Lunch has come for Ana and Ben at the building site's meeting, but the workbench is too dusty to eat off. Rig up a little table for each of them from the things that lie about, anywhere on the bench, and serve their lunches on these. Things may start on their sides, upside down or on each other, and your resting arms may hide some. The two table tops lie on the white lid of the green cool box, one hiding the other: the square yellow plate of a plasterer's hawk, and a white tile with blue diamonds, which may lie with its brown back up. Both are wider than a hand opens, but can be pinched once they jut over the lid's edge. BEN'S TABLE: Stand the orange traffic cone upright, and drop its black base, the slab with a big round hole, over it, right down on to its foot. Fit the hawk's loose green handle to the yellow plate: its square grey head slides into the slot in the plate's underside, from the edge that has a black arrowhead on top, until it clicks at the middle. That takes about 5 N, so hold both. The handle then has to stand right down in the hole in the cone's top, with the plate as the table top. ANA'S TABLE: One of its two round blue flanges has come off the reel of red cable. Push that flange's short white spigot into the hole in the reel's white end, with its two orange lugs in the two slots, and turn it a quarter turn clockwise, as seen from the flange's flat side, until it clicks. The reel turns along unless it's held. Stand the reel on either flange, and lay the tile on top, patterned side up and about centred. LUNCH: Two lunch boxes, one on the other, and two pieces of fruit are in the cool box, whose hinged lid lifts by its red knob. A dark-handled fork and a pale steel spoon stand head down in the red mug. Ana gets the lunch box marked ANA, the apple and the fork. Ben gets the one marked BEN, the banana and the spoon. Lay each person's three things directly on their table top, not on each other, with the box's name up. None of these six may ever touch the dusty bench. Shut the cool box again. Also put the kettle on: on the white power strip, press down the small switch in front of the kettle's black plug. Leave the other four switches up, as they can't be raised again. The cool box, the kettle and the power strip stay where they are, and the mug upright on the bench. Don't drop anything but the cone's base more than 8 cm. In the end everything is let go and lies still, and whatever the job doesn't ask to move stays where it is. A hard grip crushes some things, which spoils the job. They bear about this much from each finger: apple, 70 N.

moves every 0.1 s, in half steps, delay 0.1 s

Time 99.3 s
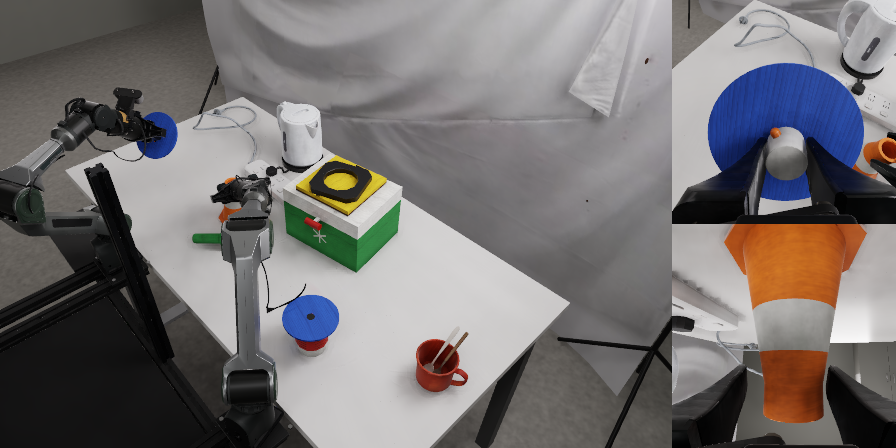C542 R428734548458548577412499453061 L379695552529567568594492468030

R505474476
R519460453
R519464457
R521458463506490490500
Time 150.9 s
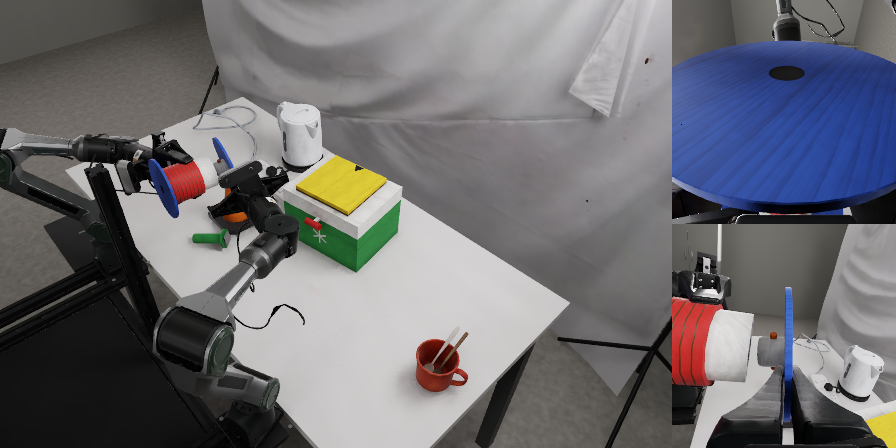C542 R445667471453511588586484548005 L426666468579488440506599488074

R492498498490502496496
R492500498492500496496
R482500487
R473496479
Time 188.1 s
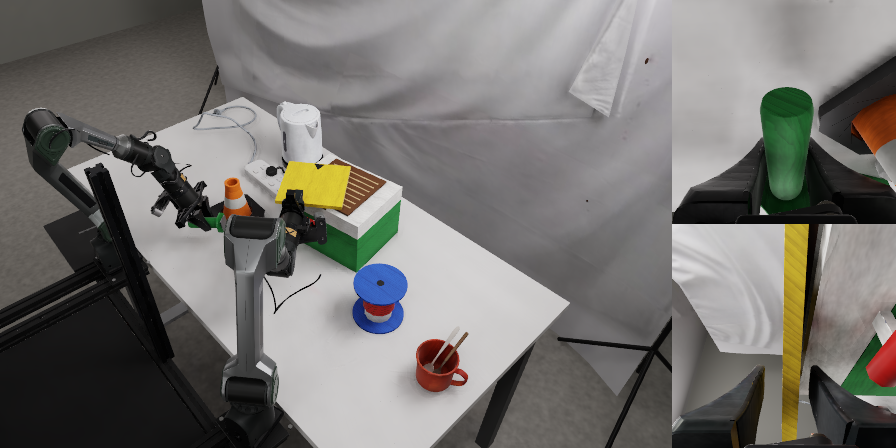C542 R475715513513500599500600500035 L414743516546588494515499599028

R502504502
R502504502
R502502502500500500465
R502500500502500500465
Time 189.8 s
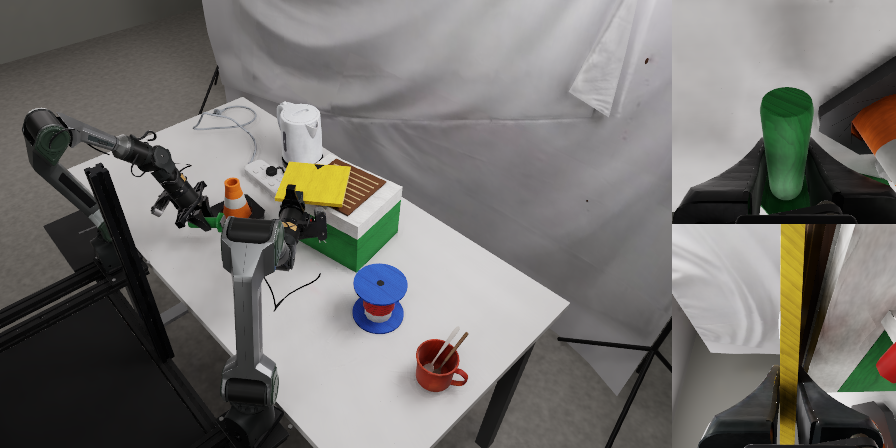C542 R475713513513506599499600494010 L414743516546588494515499599028

R502458502512500498490
R500464502510500498490
R500474500508500498490
R500486500
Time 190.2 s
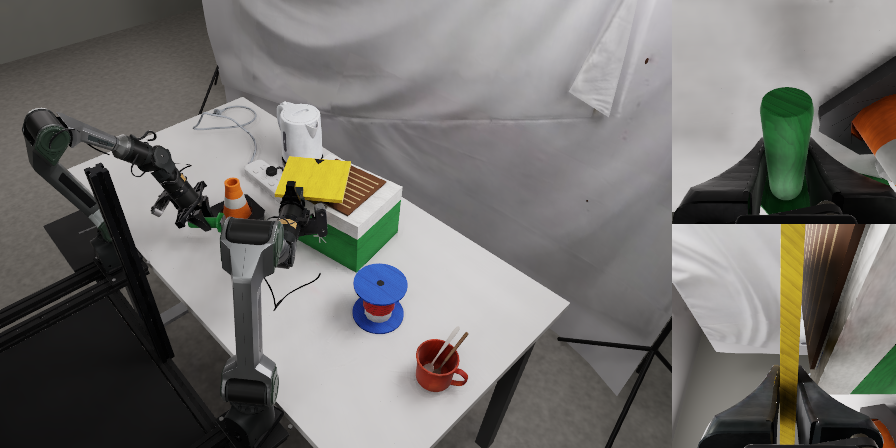C542 R475709514513502599499600498010 L414743516546588494515499599028

R500492500
hold
hold
hold
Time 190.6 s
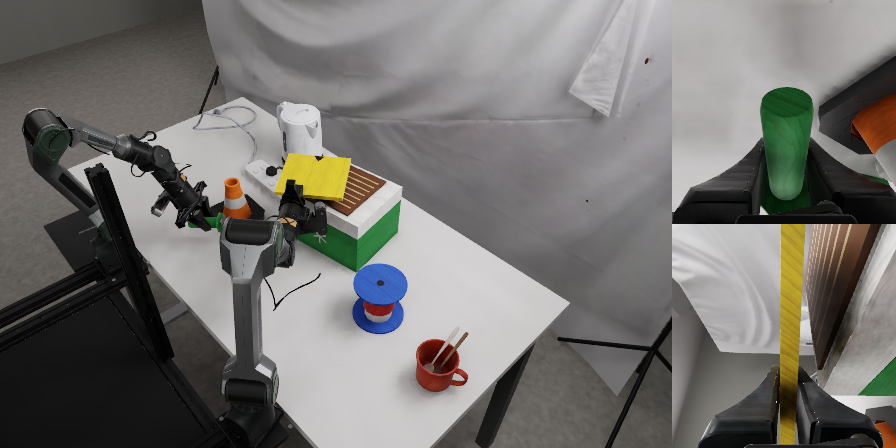C542 R475708514513501599499600499010 L414743516546588494515499599028

hold
R492500496498498488490 L500484512508504494490
R484500492495496478490 L499468526518510489490
R474500487493494464490 L495452538531514483490
R467506483489492456490 L493444544539518483490
R465514479487490452490 L487442544543518483490
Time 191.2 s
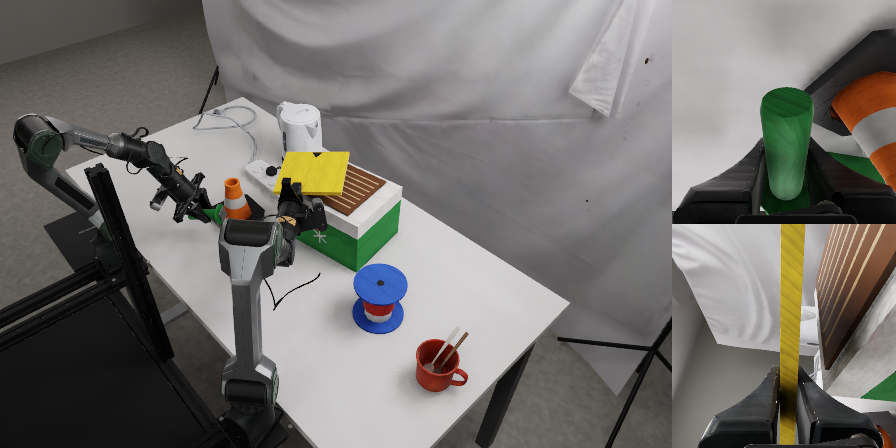C542 R473706513511500599515599499010 L414736521554584504519484597028

R461518479488488450490 L485440544544518485490
R461518479488488450490 L481440539546516489490
R461518477488488450490 L479442537548516491490
R461518477490490450490 L477444535548516495490
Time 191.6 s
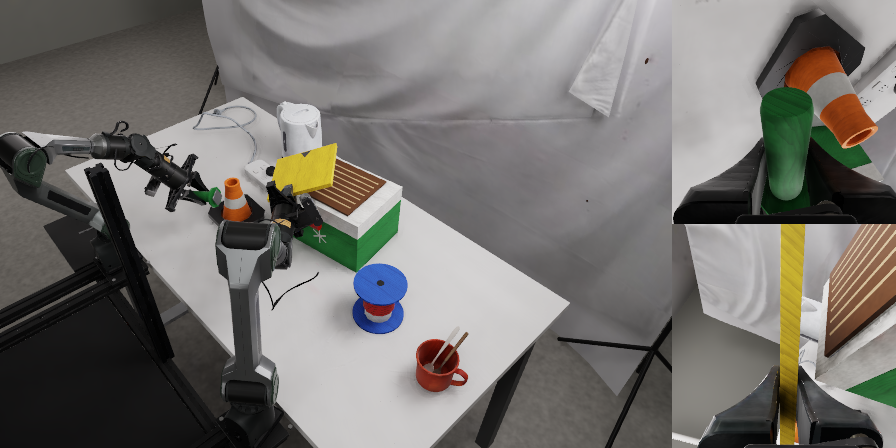C542 R468706510504501600541591497010 L411727528561577519525459588028

R461520477490490450490 L477446533548518497490
R463522477490490450490 L477448529548518501490
R463522475490488450490 L477448525548520505490
R463522475489488452490 L479450521548520507490
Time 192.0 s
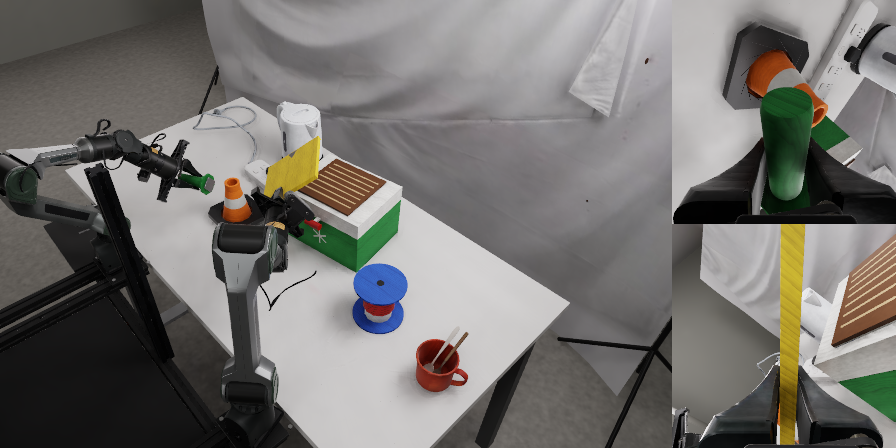C542 R463706507499503600565576498010 L407718533564569532531438571028

R463524475489488452490 L479454519548520509490
R465524475492488450490 L481458517546520513490
R465526475492488450490 L483458518546522515490
R465526475494488450490 L486460516543522517490
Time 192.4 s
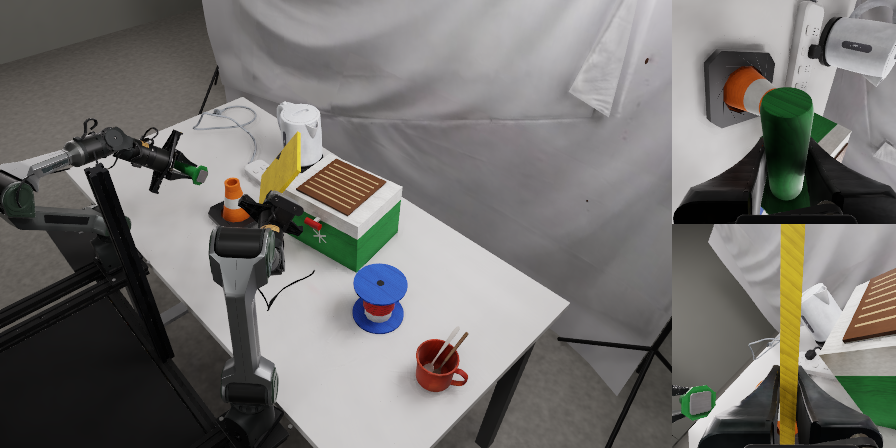C542 R457707504493505600583556503010 L403711536565563542542424549028

R465526475493488452490 L488462514543524519490
R467526475493488452490 L492466512541526519490
R467526475495486452490 L494468512539526521490
R469526475495486452490 L498472512537528523490
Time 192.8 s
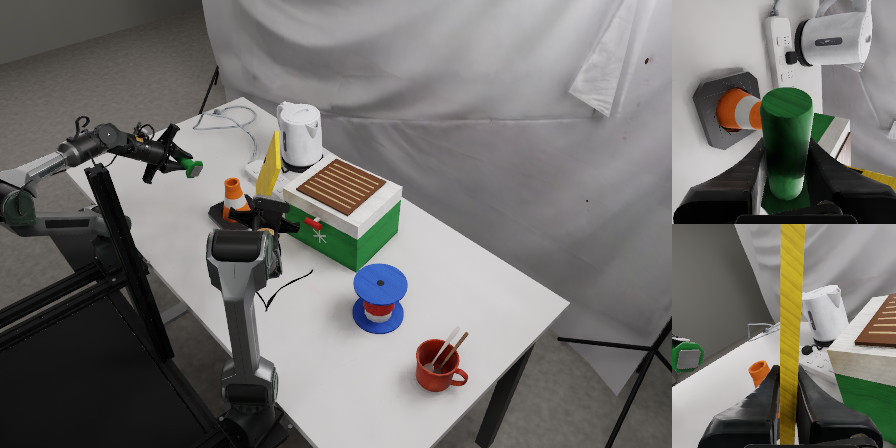C542 R453707500488507599594532510010 L402706538565560547555421525028

R469528475495486452490 L500472510535528523490
R469526475497488452490 L502476510535530525490
R469528477497488452490 L506480510533532525490
R471528477497488452490 L510484510531534527490
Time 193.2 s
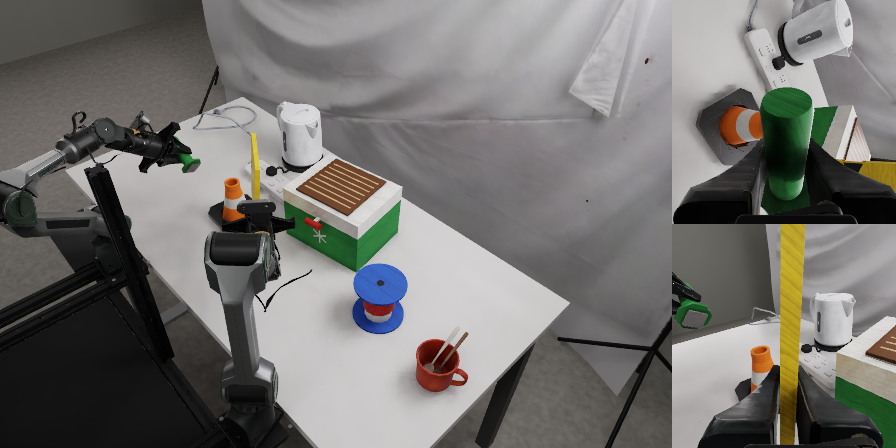C542 R448709497482509598598505518010 L402702539565559548567426500028

R471530477497486452490 L514488510527534527490
R471530479499486452490 L518492509525536527490
R473530479499486452490 L520496509523538527490
R473530481499486454490 L526500507523540527490
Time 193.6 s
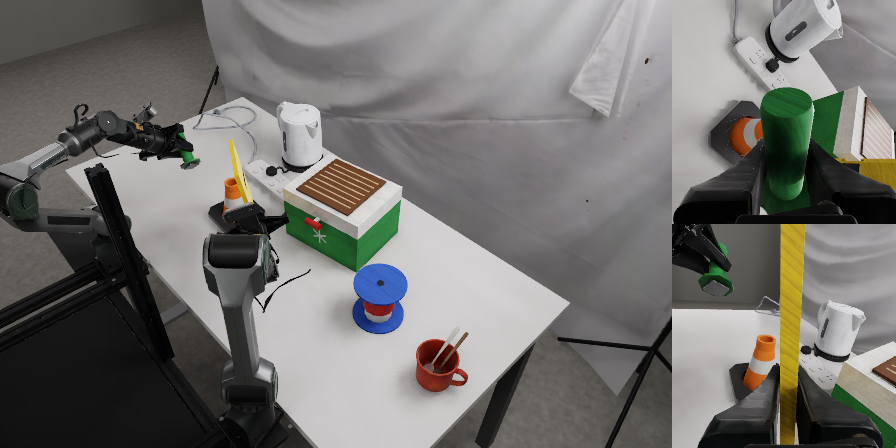C542 R444710495477512597594478525010 L403700541565562544575438477028

R473530481501486454490 L528504507521542527490
R474532485501486454490 L534508505519542525490
R474534487501486454490 L534510505517542525490
R476534491503486454490 L538514503515544524490
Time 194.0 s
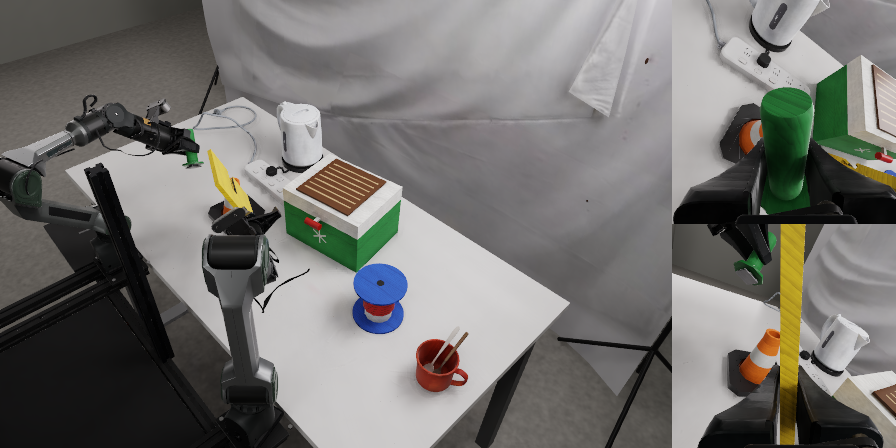C542 R441712493472513595582452531010 L408701541565567536575452454028

R476536495503486454490 L540518503513544524490
R480540509503488454490 L542522501511546522490
R481542523503488456490 L544526497511546522490
R487542536503490460490 L544528495511546520490
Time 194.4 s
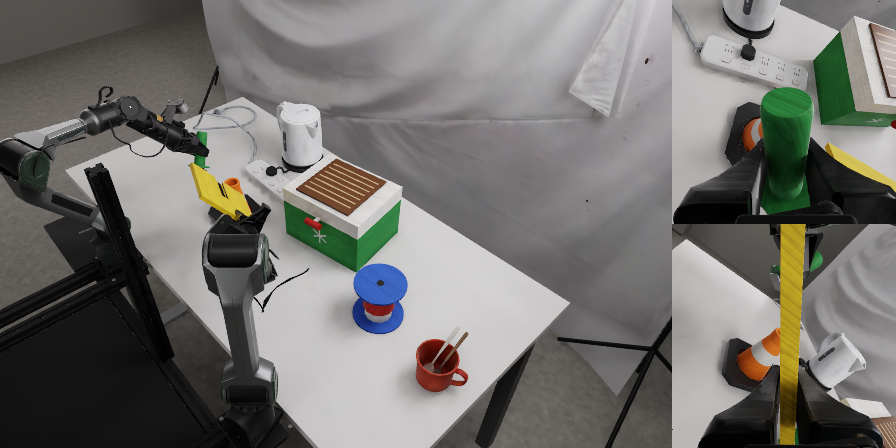C542 R438714494467515593564430534010 L413705542563574524566465434028

R489542540503490466490 L546530493509544520490
R493536528499494480490 L532520497508532514490
R496530514494498490490 L528520495506528512490
R500524504492500498490 L526518495506526510490
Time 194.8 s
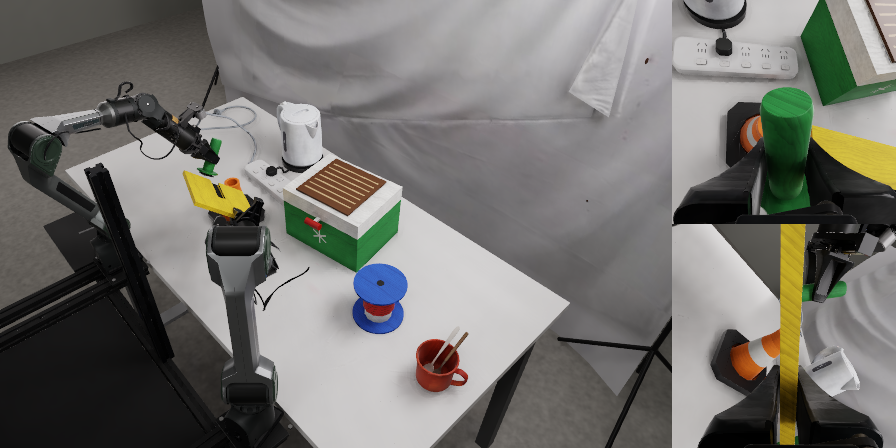C542 R436717499465516592550420533010 L419708542560579515555473421028

R500522502492502502490 L526518493504526510490
R500522500492502502490 L522516495504522508490
R500522500492502502490 L516512496502516504490
R502518500494502502490 L514510496502514504490
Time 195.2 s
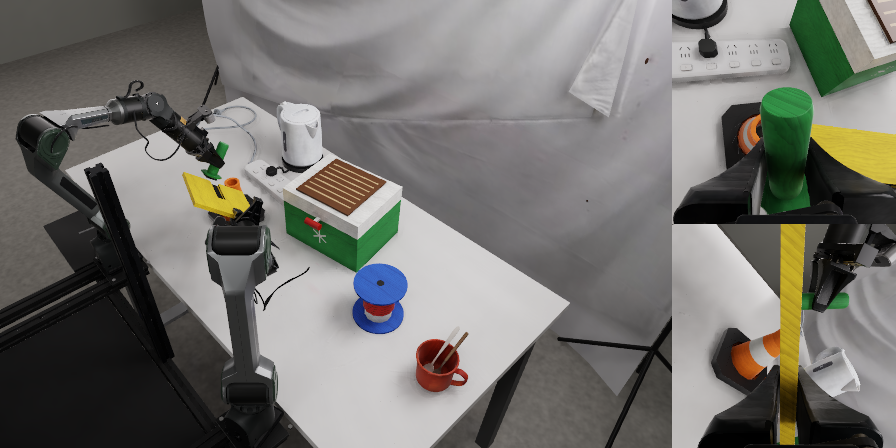C542 R436718499465518592550420534010 L422711541558581510546477414028

R502512500 L516512494502514504490
R502506500 L520512493502516504490
L520514493502516506490
L516510494502512504490
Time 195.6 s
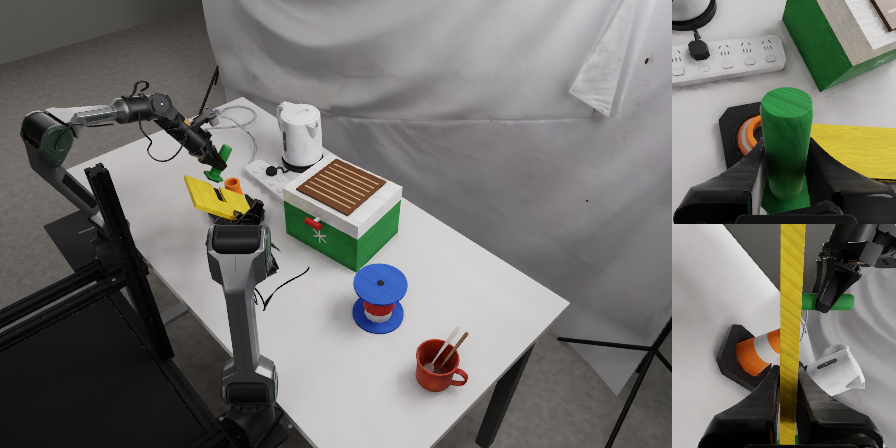C542 R436720499465519592550421535010 L424713541556582507541479411028

L510506496500508502490
L506504496
L506502498
L506502498
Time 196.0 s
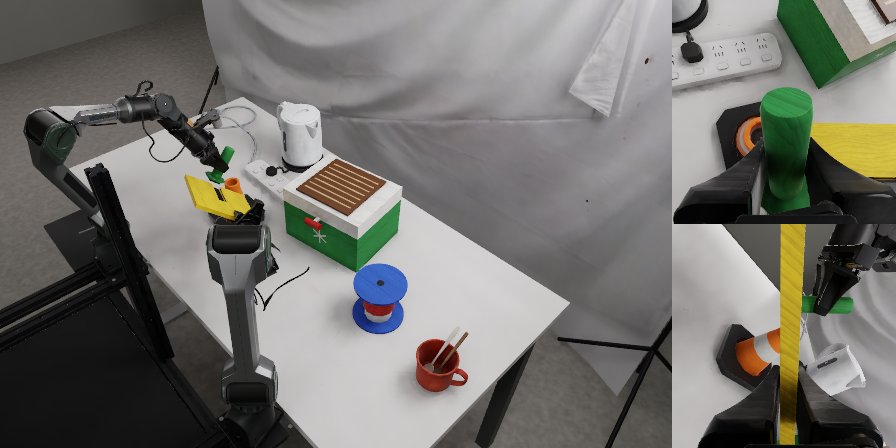C542 R437720499466519592550421535010 L424713540556583506538480410028

L506502498
L504502498
L504500498
hold
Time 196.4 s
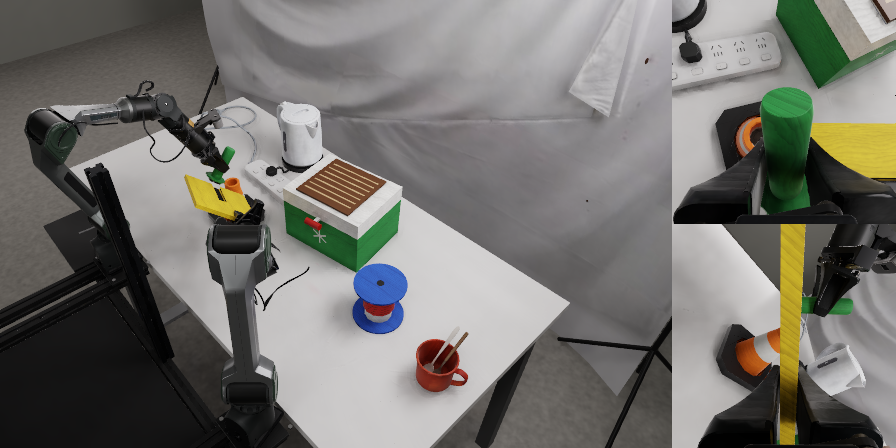C542 R437720499466519592550421535010 L424713541555583505538480409028

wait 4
L498502496496508496490
L498502494492516492490
L494504490486526488490
L492506490482530485490
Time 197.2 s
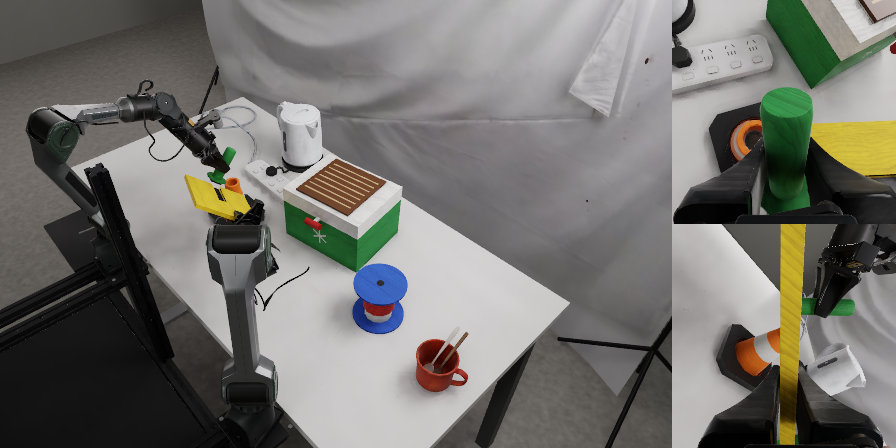C542 R437720499466519592550421535010 L425713540559581498530476408028

L494504490482528487490
L494502490486524490490
L492506490492514494490
L490510490496506496490
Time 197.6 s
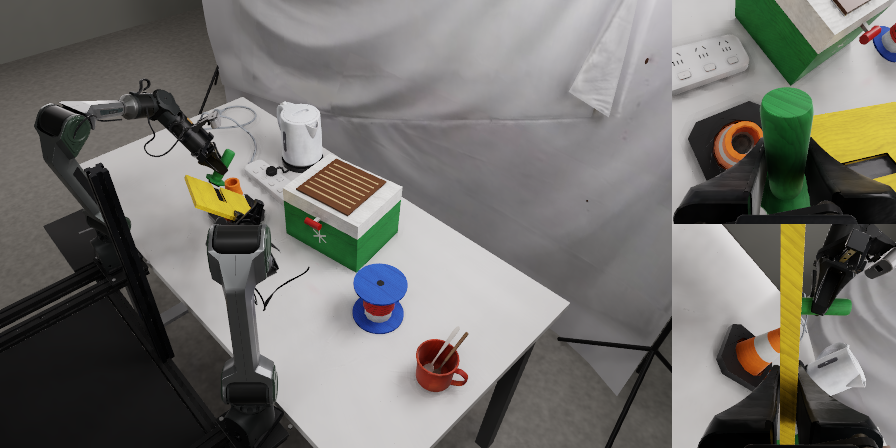C542 R437720499466519592550421535010 L425714538563576483515467407028

L492510492
L492510492
L496506490
L502506486
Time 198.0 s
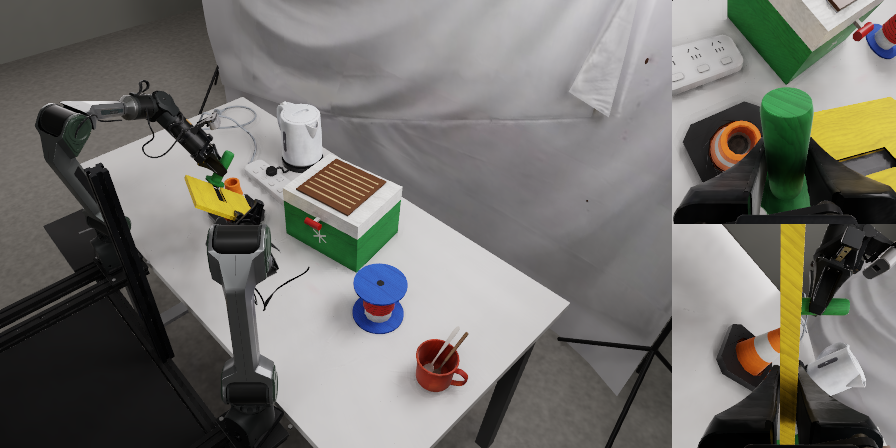C542 R437720499466519592550421535010 L424715538563576482514467407028

L510510488
L518514491
L514512494
L506512498
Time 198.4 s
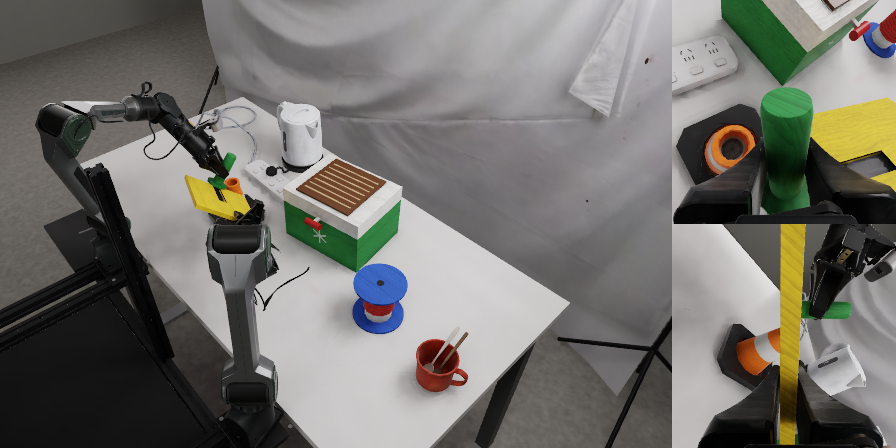C542 R437720499466520592551422536010 L426716536563576482512467406028

L502508496502486504490
R496498500 L500504492508476508490
R496496500 L498498488514468512490
R494494500 L492494486520462515490
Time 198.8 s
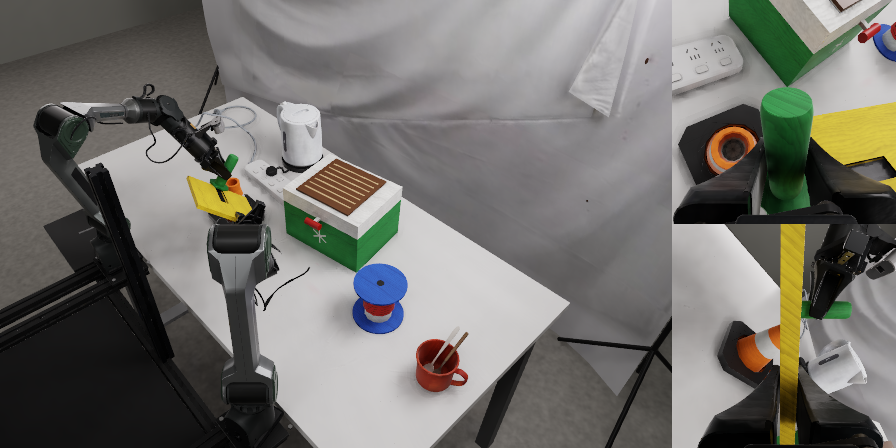C542 R437721499467520592551422536010 L427716535561578490521472406028

R494496500 L497492480516468510490
R496496500 L501490474510476506490
L507490464506486502490
L513488458502492500490
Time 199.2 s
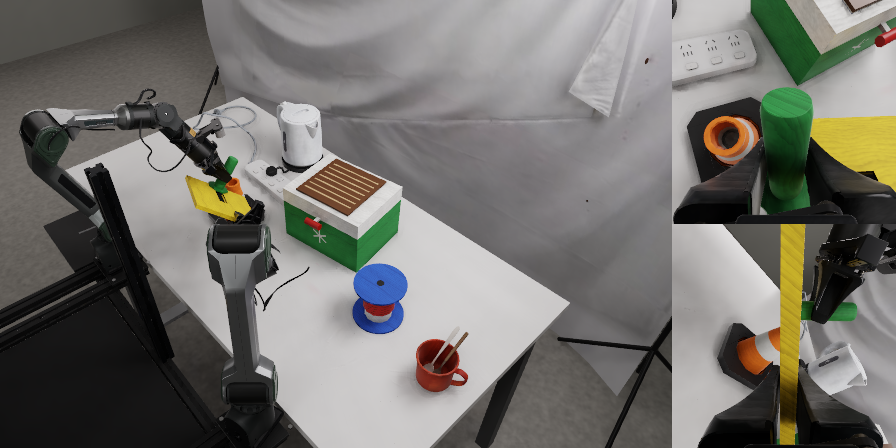C542 R437720499466519592551422536010 L428714529557582503534480408028

R500500504 L511490454496494500490
R500502504 L509492454492494500490
R500502504 L505494470494494500490
R502502506498502500490 L505492474496496498490
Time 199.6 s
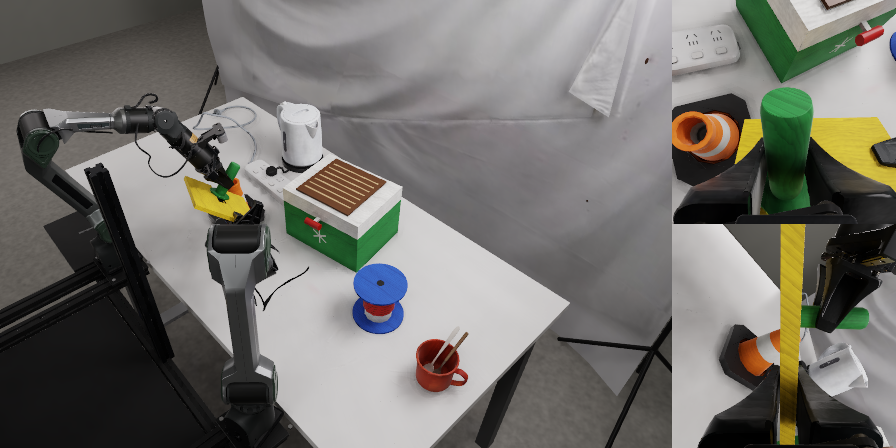C542 R436721499465520592551422536010 L430713523556583502535478409028

R502500508 L509490468494496498490
R502500508 L509490470492496498490
R504500508 L505492480494496498490
R504498508 L502492490496496496490
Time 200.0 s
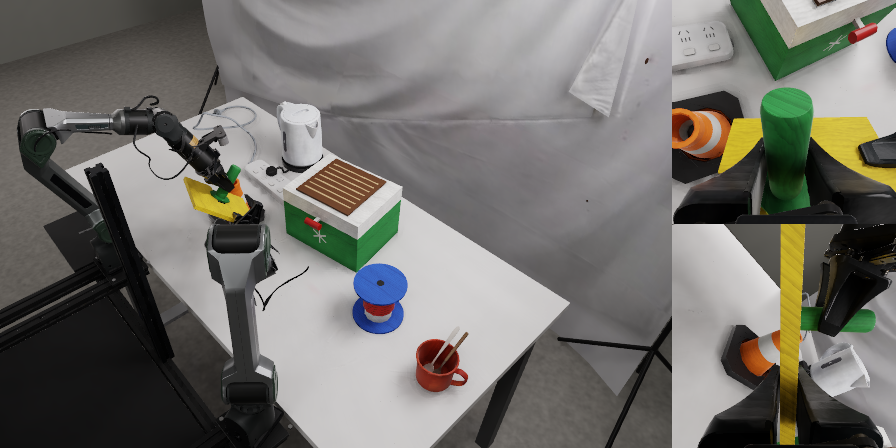C542 R436721499465520591551422537010 L431713520555583501536478409028

R504500508 L502492490496496496490
R504500508 L500494490496496496490
R504498504 L506490486498496496490
R506498502 L510490484502496496490
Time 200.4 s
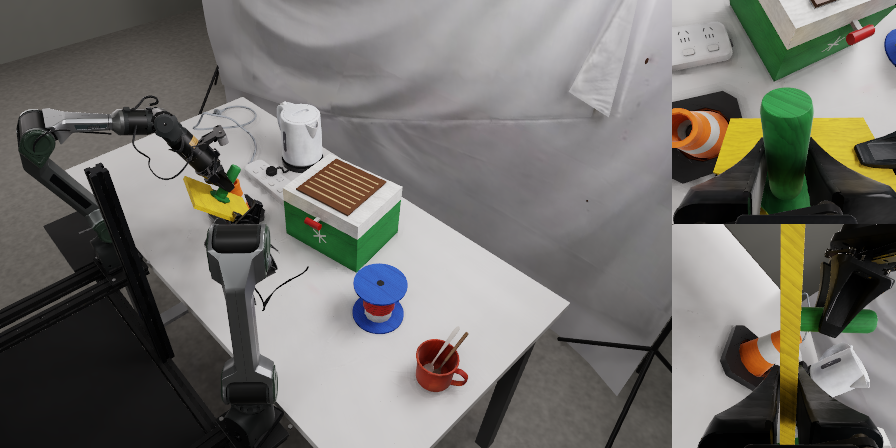C542 R435720499465520592551422536010 L431712519556583501536477410028

R506500500 L512492484
R506500500 L512490486504498496490
R506498500 L512490490506500496490
R506496498 L512490492508500498490
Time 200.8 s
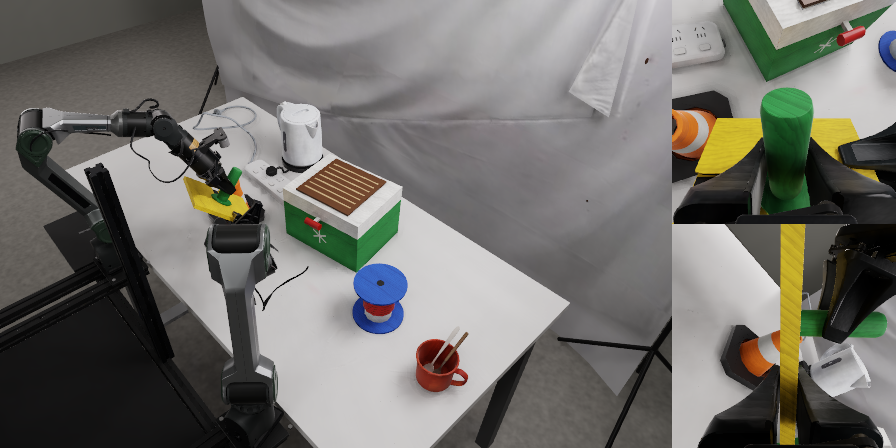C542 R435721499465521591551422537010 L432712516556583502537478410028

R506496498 L512490490506500496490
R506496498 L512490492
R504498498 L510490494
L510492494
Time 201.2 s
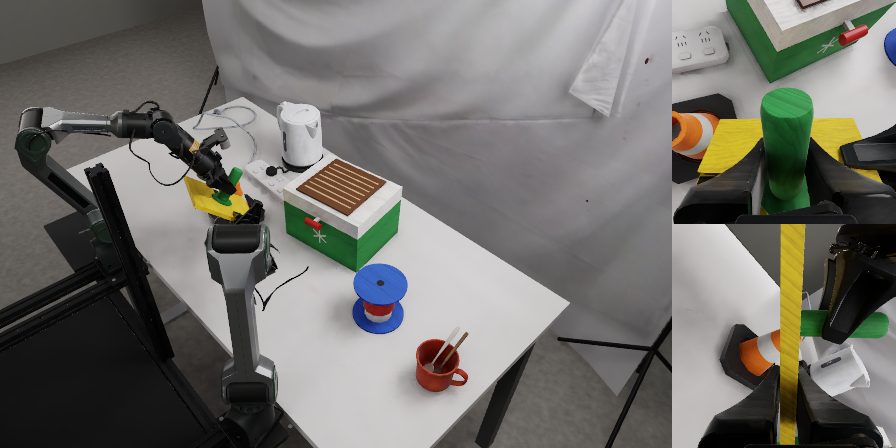C542 R436721499465521592551422537010 L433711516555583505537481409028

L510492494
L508492494
L508492494
L506494496
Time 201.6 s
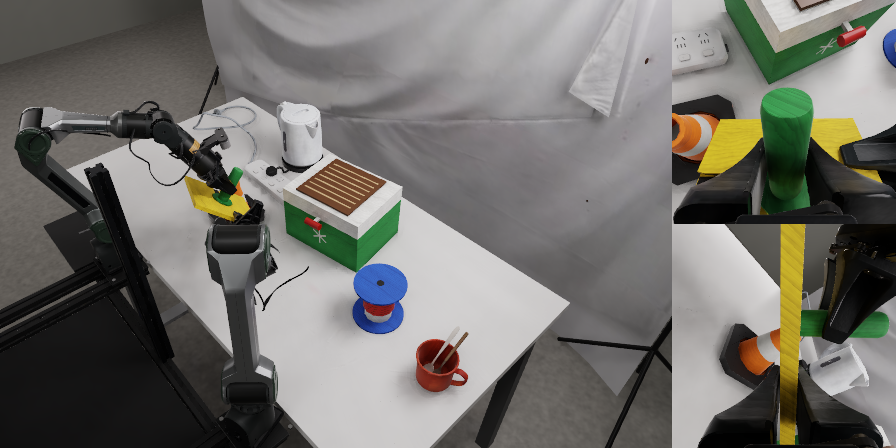C542 R436720499466521592551422536010 L433711515556583505536481409028

L506494496
L504496496
L502496496
L502496496
L504496496
L502496496
L502496496
L502498496
L502496496
L502496496
L502498496
L502498496498498498521
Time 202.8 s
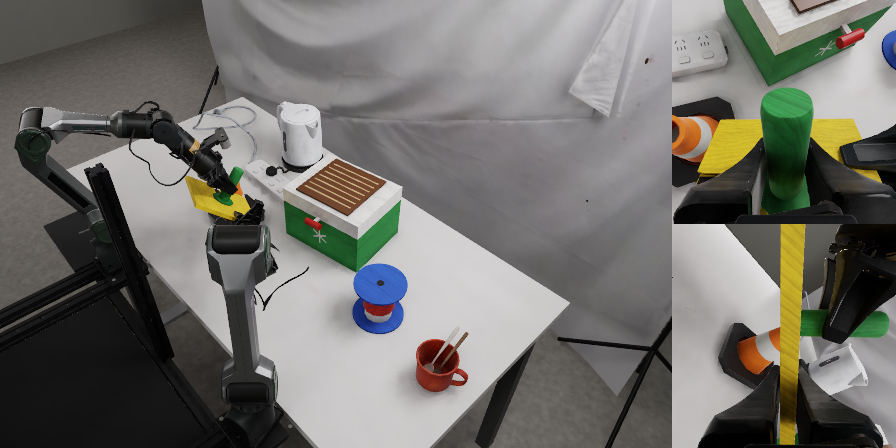C542 R436720499466520592551422536010 L433711515556582506536481409028

L502496496498498498521
L502498500498498500514
L496502512
L496502512506502502500
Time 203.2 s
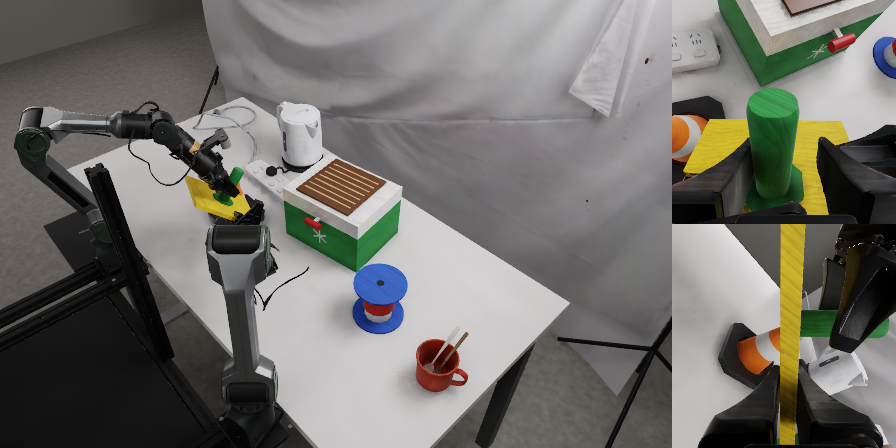C542 R436720499466520592551422536010 L434710513558581503537477410048

L496502510
L496504510
L484486508
L472468503
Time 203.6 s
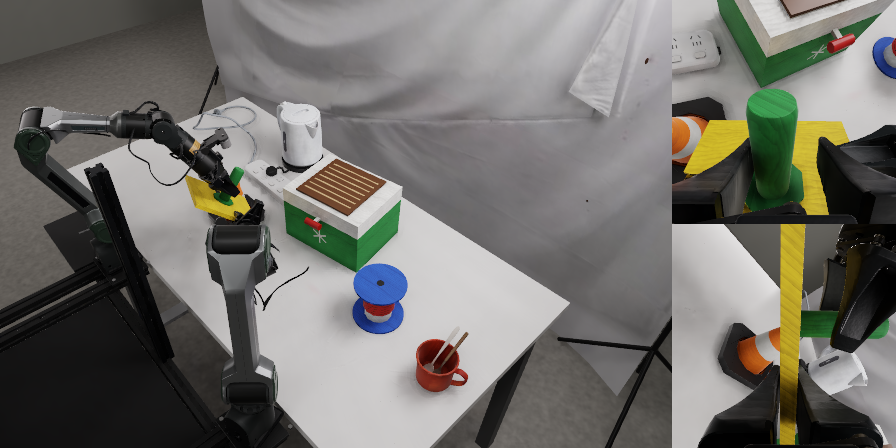C542 R436720499466520592551422536010 L434709513558581504537478410048

L458452499
L448446496
L450452498
L454458499500500506500
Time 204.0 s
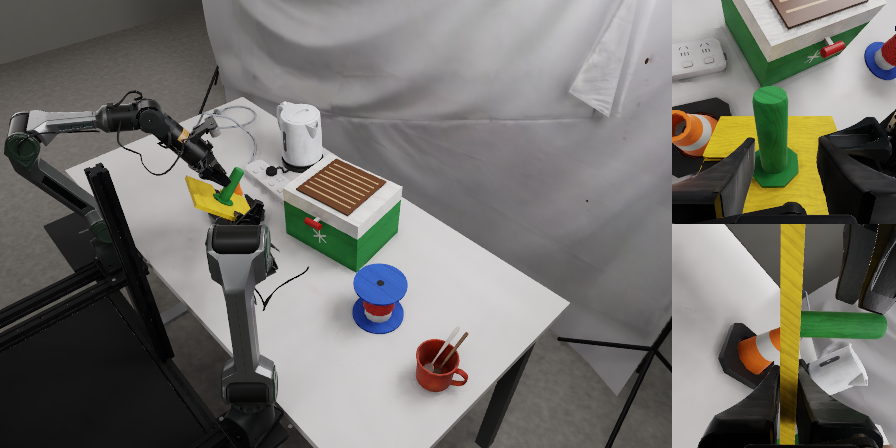C542 R436720499466521592551422536010 L428699513560580504536478409048

L458460503506500498500
L460460505512500490500
R498492500498500512490 L458450507521500481500
R498486500495502522490 L454444511527498475500
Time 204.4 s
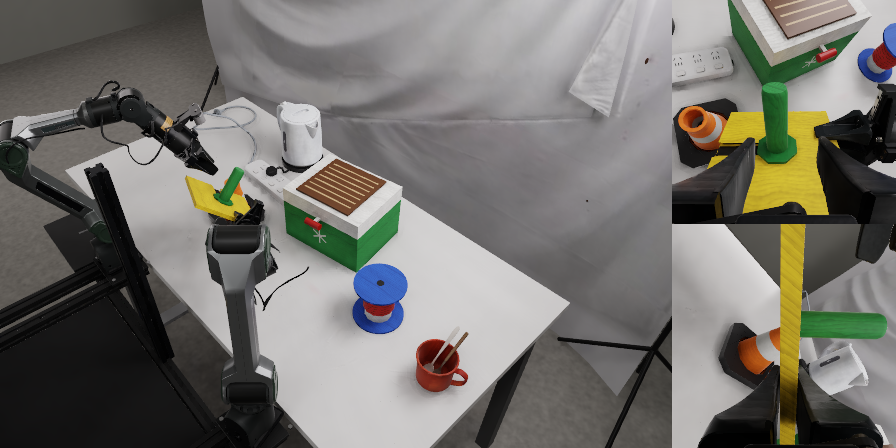C542 R436720499466521592552423537010 L423690513565575508534480408048

R498478500493504536490 L448446510529498473500
R498472498491504542490 L448448510529496471500
R496464498491504546490 L448450508529496471500
R496458500491504548490 L446452506529496471500
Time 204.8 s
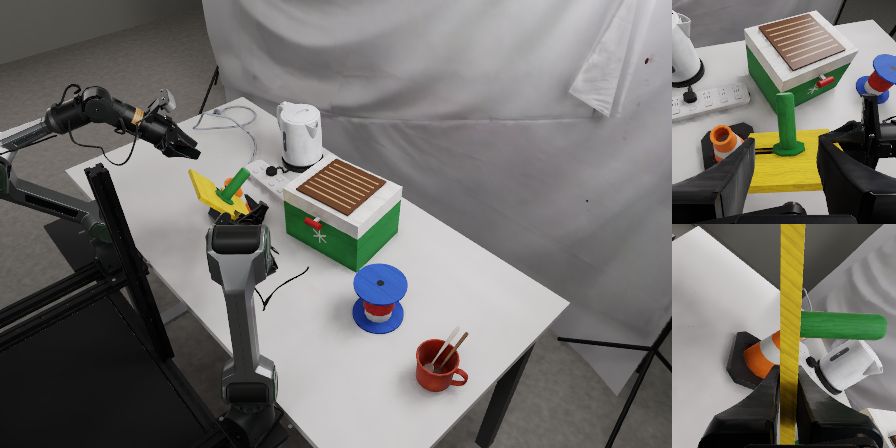C542 R436719499465520592568439539010 L414678514578559520533489406048

R496460502491504548490 L450458506525496475500
R496464504491504548490 L458468507521496479500
R494466504491504546490 L476486505512496488500
R494466506491502546490 L492500504506498496500
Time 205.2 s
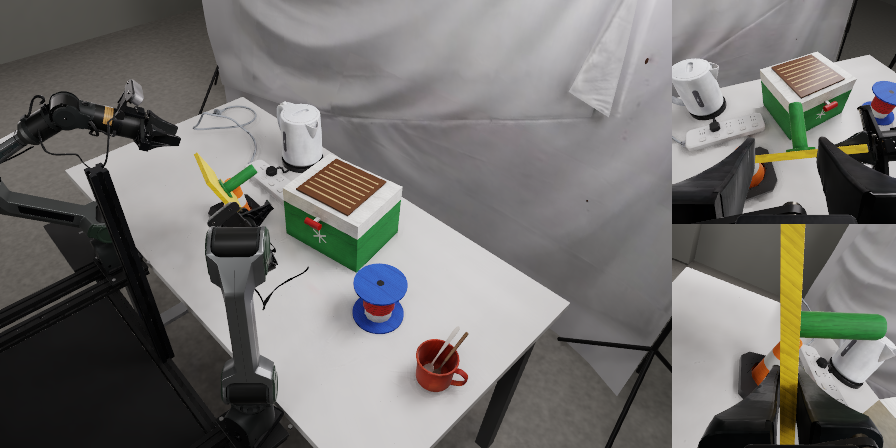C542 R435714500464517592584462540010 L406670514585544528533496406048

R494466510491502546490 L502510504
R496466512489502548490 L504514502
R494468514489500546490 L504514502
R492472514489500546490 L504512502
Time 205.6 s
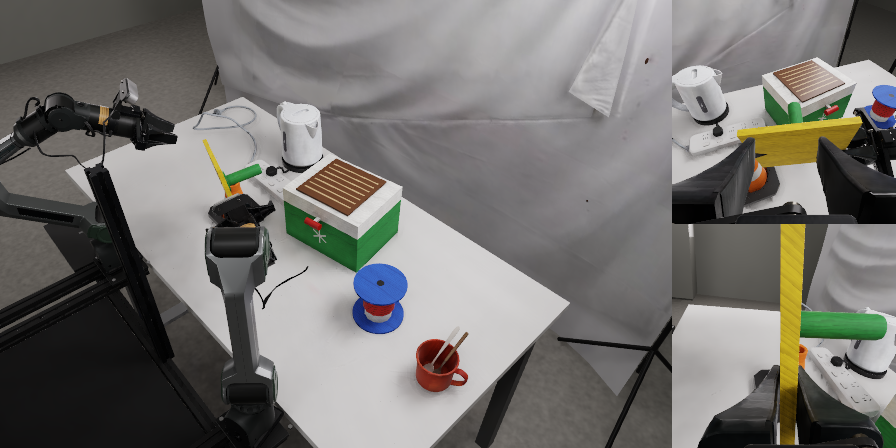C542 R434710502463513592592490539010 L405670515585543529533497406048

R490474516489500544490 L502510502
R489478518489500546490 L502506502
R491484522487500546490
R491486524487500546490
